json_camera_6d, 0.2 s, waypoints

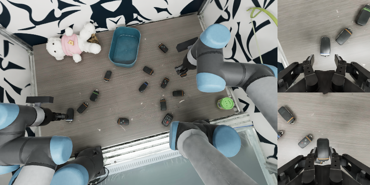R 227 -111 661, 0 20 98, 93 -37 8, 30. L -393 122 641, 0 20 98, 100 -1 0, 54. Camera 744, 0 -20 -98
{"right": {"position": [0.227, -0.111, 0.661], "rotation": [-0.379, -0.908, 0.179, 0.925, -0.371, 0.077], "gripper": 0.030}, "left": {"position": [-0.393, 0.122, 0.641], "rotation": [-0.011, -0.980, 0.201, 1.000, -0.011, 0.000], "gripper": 0.054}}

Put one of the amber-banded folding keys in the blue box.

{"right": {"position": [0.164, -0.150, 0.667], "rotation": [-0.584, -0.795, 0.165, 0.812, -0.571, 0.121], "gripper": 0.000}, "left": {"position": [-0.388, 0.115, 0.645], "rotation": [-0.020, -0.980, 0.200, 1.000, -0.020, 0.003], "gripper": 0.061}}
